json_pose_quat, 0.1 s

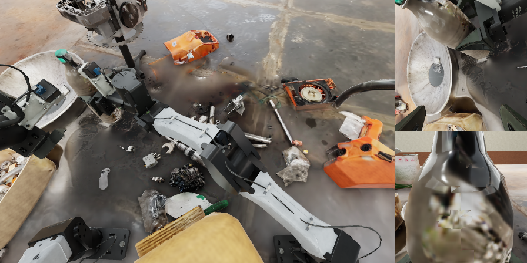R 408 348 155, 34 94 -2, 94 -34 0, 74. L 255 369 224, 69 16 -71, -42 -71 -57, 88. Camera 54 0 563, 47 3 -88, 3 -100 -2
{"right": {"position": [0.408, 0.348, 0.155], "rotation": [0.404, -0.584, -0.409, -0.573], "gripper": 0.074}, "left": {"position": [0.255, 0.369, 0.224], "rotation": [0.209, -0.868, 0.318, -0.320], "gripper": 0.088}}

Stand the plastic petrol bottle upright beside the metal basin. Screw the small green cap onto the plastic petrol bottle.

{"right": {"position": [0.408, 0.348, 0.151], "rotation": [0.403, -0.587, -0.412, -0.568], "gripper": 0.064}, "left": {"rotation": [0.208, -0.868, 0.318, -0.321], "gripper": 0.089}}
